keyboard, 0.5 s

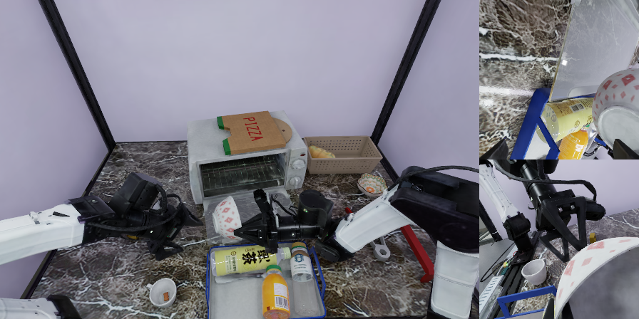R -10 543 353, -100 5 -4, -2 30 95, 4. L -138 574 361, 62 75 24, 62 -66 43, 85. Camera 684, -1 66 75, 100 2 0

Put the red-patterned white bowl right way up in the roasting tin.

R> d2 f9 s8 i2 l9 x4 L> a30 r5 s63 k7 e2 j21
